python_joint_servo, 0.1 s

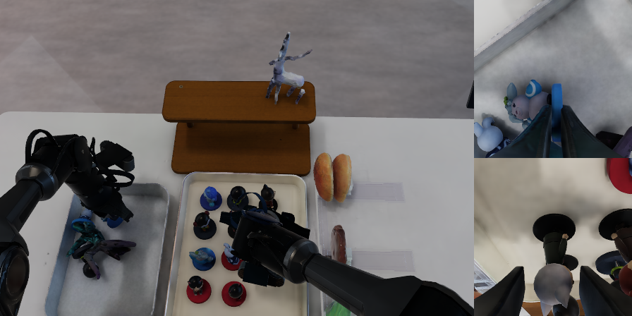R joints 50 119 -84 -36 50 -98, 363 -16 59, 49 -9 -86, 18 98 0, 40. L joints -1 113 -78 -6 58 36, 380 284 48, 2 -9 -100, -55 -84 7, 7. Camera 5 -12 866, 52 7 -85, 6 -100 -4
right.servo_j([0.873, 2.084, -1.471, -0.636, 0.870, -1.703])
right.gripper.move(0.040)
left.servo_j([-0.012, 1.969, -1.354, -0.111, 1.009, 0.636])
left.gripper.move(0.007)

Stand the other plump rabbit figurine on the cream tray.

right.servo_j([0.888, 2.039, -1.485, -0.609, 0.921, -1.731])
right.gripper.move(0.041)
left.servo_j([-0.051, 1.984, -1.480, -0.103, 1.118, 0.588])
left.gripper.move(0.000)
